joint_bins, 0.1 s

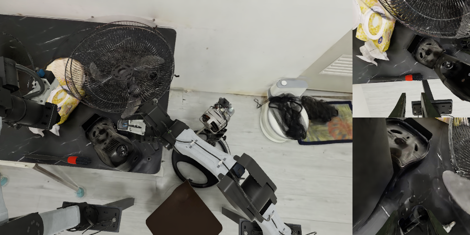R joints 52 135 98 -11 -20 -35, 320 192 42, 12 70 -70, 98 1 18, 37. L joints 17 89 96 -88 4 22, 282 387 241, 17 -1 -99, -8 -100 0, 22. Camera 134 23 820, 30 3 -95, 9 -100 0

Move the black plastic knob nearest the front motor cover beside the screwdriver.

128 128 130 126 128 128 90 128 128 128 128 128 128 62
